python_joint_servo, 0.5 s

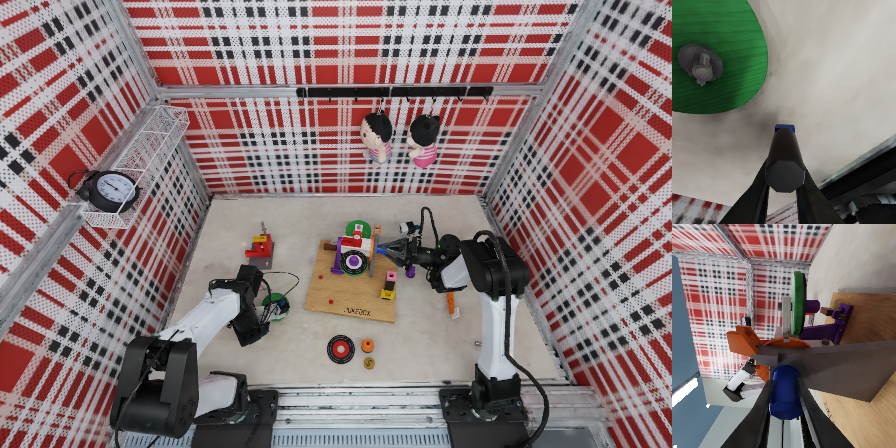R joints 7 128 51 84 -72 91, 398 -95 127, 19 98 3, 9 2 -100, 26. L joints -7 73 36 -54 -2 52, 170 288 44, -2 3 -100, -86 -52 0, 26. Camera -126 56 880, 64 0 -77, -1 -100 0
right.servo_j([0.117, 2.236, 0.882, 1.469, -1.258, 1.592])
right.gripper.move(0.026)
left.servo_j([-0.119, 1.273, 0.626, -0.936, -0.030, 0.904])
left.gripper.move(0.026)

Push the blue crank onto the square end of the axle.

right.servo_j([0.123, 2.235, 0.881, 1.468, -1.252, 1.587])
right.gripper.move(0.023)
left.servo_j([0.027, 1.270, 0.804, -0.953, 0.210, 0.681])
left.gripper.move(0.000)
